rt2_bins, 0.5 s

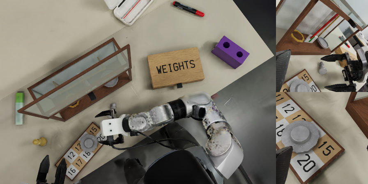R 249 113 62, 38 77 -52, 91 -41 6, 78. L 231 260 171, 74 -67 -9, -46 -60 66, 79. Camera 151 26 952, 15 -10 -98, -54 -84 0

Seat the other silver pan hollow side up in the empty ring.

0 121 139 128 123 133 158 9 128 128 128 128 128 128 8
